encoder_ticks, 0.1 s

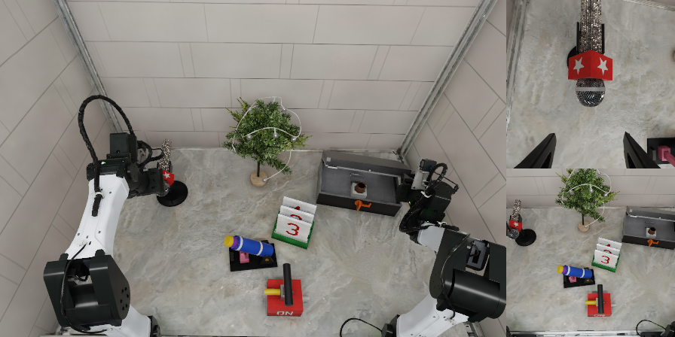R joints -21 95 45 37 -11 -2, 461 -446 189, 96 -16 -23, 16 99 0, 31. L joints 9 89 84 -55 6 -2, 386 341 226, 51 -3 -86, 12 -99 10, 66. Camera -129 54 922, 65 -1 -76, 0 -100 1
1811,3134,2561,2471,1917,2028,31,2148,3065,3009,1425,2114,2020,66

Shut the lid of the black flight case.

1800,3172,2451,2680,1906,2036,27,2148,3065,3009,1425,2114,2020,67
